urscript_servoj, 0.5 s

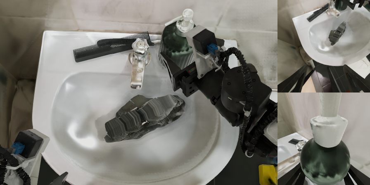R joints 37 121 36 72 15 3, 396 -63 59, 90 36 -24, 38 -93 2, 75. L joints 0 51 23 -31 26 34, 217 238 85, 48 -43 -76, -66 -75 1, 87. Camera 148 77 663, 27 -6 -96, -21 -98 0
servoj([0.6500, 2.1186, 0.6213, 1.2484, 0.2585, 0.0475]) # right
rq_move(51) # right
servoj([0.0072, 0.8838, 0.4064, -0.5355, 0.4515, 0.6008]) # left
rq_move(19) # left

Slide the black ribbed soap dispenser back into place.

servoj([0.7035, 2.1214, 0.6354, 1.2334, 0.3048, 0.0702]) # right
rq_move(65) # right
rq_move(16) # left
